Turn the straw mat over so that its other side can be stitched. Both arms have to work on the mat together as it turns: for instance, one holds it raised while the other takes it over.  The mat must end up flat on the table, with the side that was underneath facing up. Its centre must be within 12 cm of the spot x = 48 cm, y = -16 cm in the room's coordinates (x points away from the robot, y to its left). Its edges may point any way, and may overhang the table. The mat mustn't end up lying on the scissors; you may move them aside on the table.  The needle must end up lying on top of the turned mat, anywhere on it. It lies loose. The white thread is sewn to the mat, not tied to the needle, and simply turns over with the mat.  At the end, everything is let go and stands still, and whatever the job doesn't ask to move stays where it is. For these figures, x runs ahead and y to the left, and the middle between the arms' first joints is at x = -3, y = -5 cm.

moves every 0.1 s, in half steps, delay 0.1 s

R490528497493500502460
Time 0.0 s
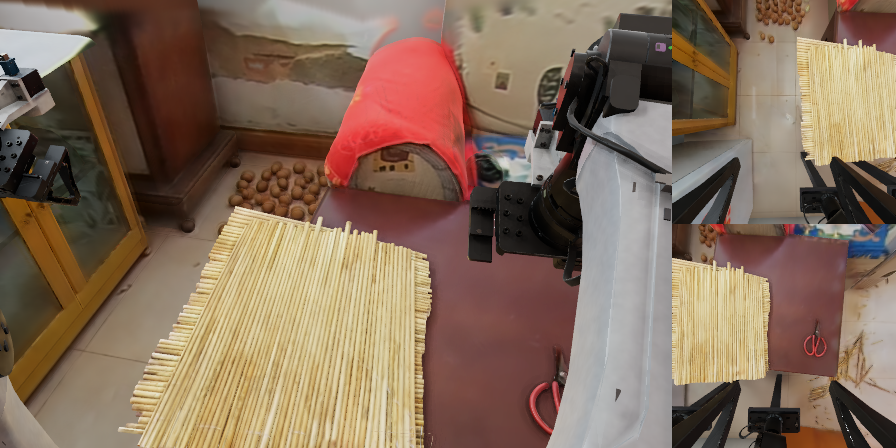C540 R549582337507588546599501484095 L412582366509588546598500481094

R479558494486500502460
R472578491480500502460
R478554493487502500460
R482546494490504500463
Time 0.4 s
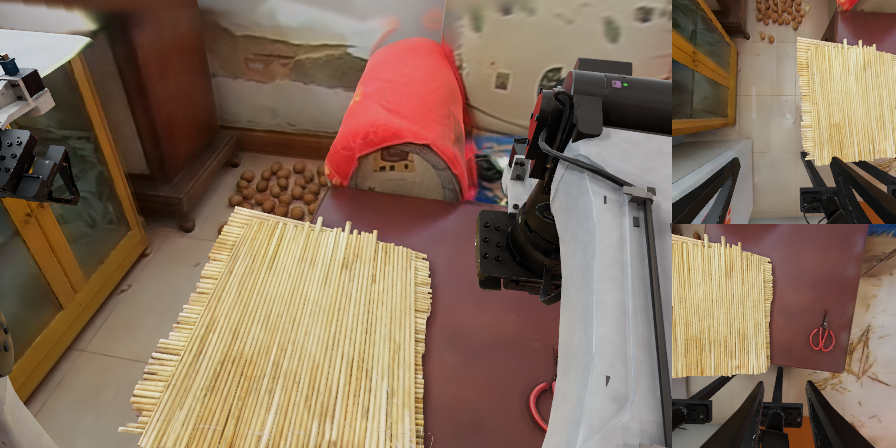C540 R546592336503593537599502486035 L412582366509588546598500481094

R482552494490504500483
R475568490484502501500
R481552492489502501500
R479552494490504500500
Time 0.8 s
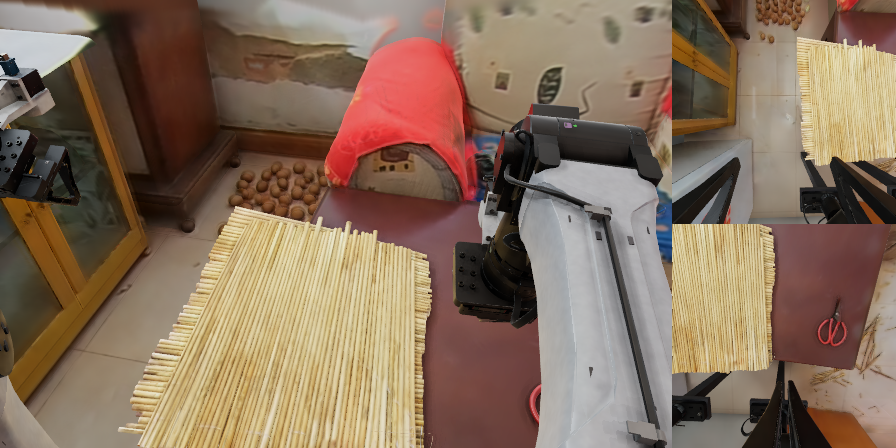C540 R542602335503595530599502486008 L412582366509588546598500481094

R478558496487504500500
R473574492482504501500
R482554494487504500500
R482558496486504502500
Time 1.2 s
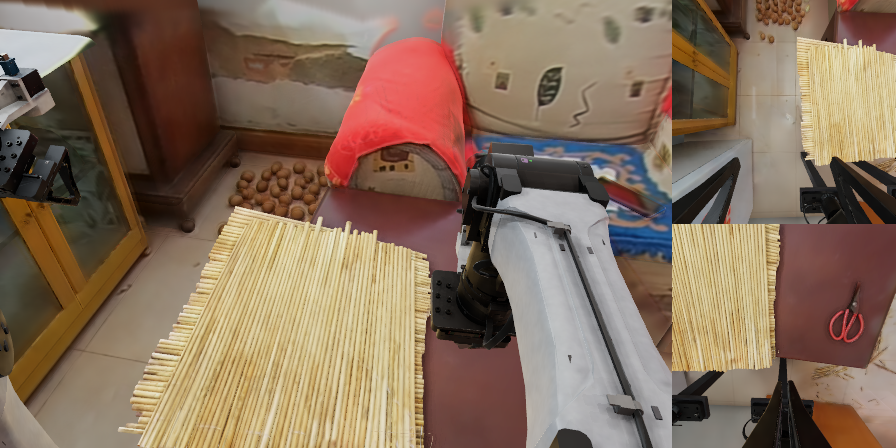C540 R538613333501598520599501487008 L412582366509588546598500481094

R478564496484504501500
R473578492480502502500
R479562491483504502500
R482560494486504502500
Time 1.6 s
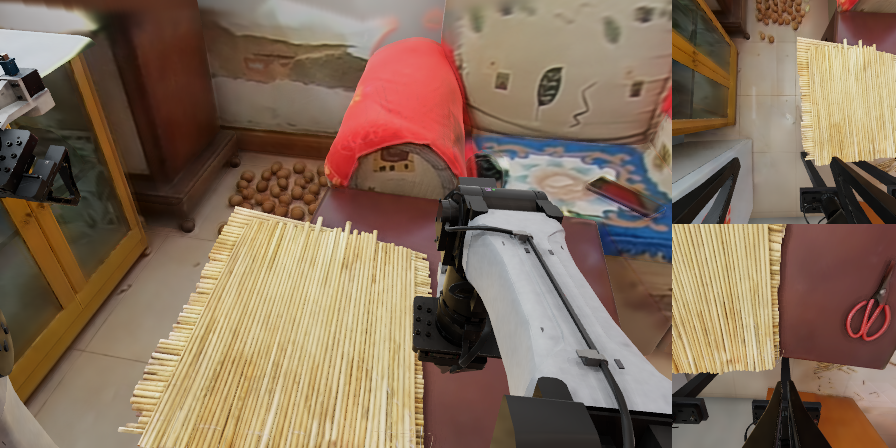C540 R534625332500599511599501487008 L412582366509588546598500481094

R482560496487504500500
R481566492484502501500
R485556493487502500500
R491542495493502499500
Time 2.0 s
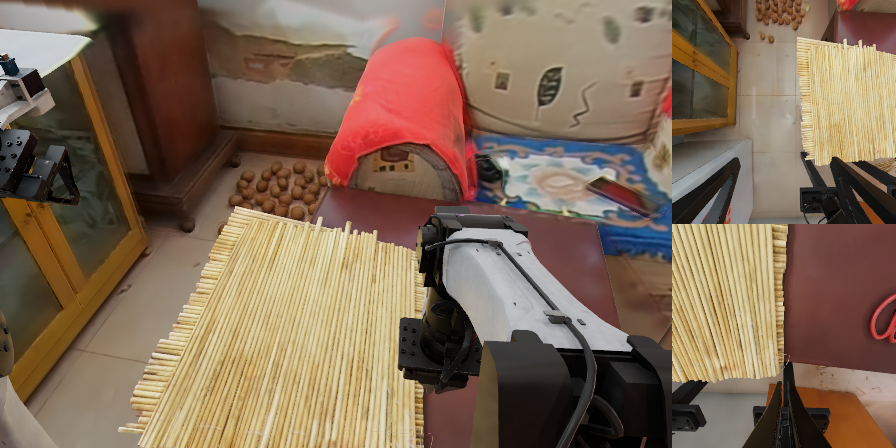C540 R531635332499600504599501487008 L412582366509588546598500481094

R494534498496502499500
R495532496
R495528496494502501500
R495524494494502501500
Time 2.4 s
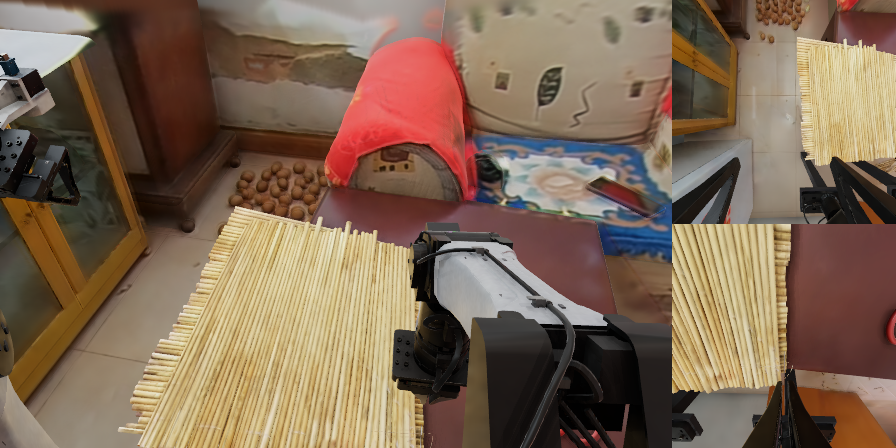C540 R530640332499600503599501486008 L412582366509588546598500481094

R495522494494502501500
R495522491493502499500
R495522491493500499500
R495518491493500499500
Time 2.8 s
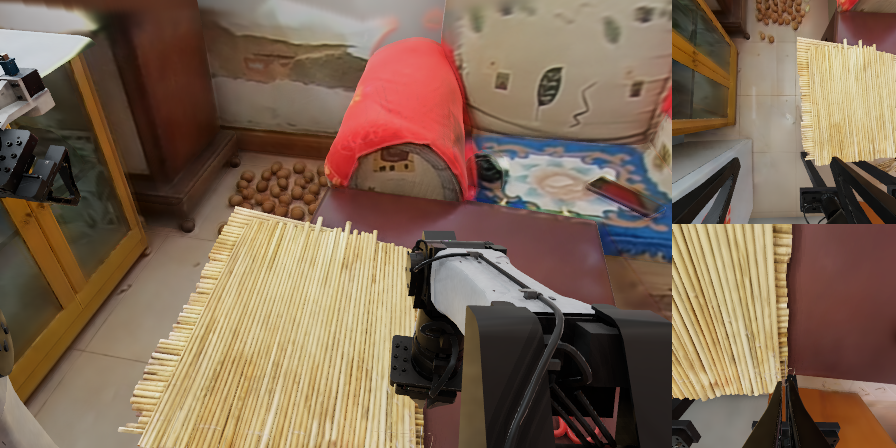C540 R530644332499600502599501486008 L412582366509588546598500481094

R497512490
R499506489
R499504489
R498504486494502501500
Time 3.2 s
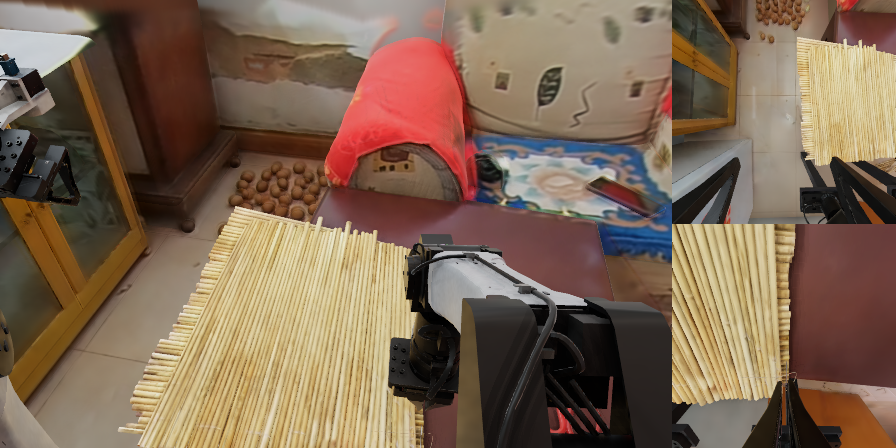C540 R530645333499600502599501486008 L412582366509588546598500481094

R498504486493502499500
R498504486494500501500
R499502489
R499500492
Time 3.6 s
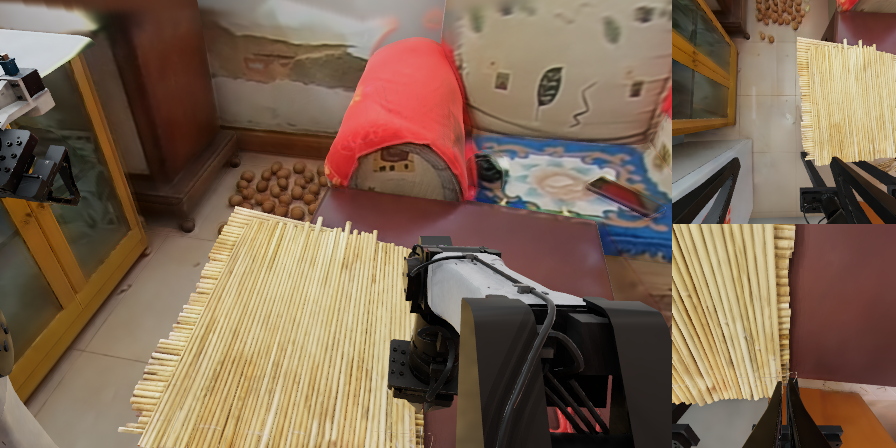C540 R529646332499600501599501485008 L412582366509588546598500481094

R499500494
hold
hold
hold
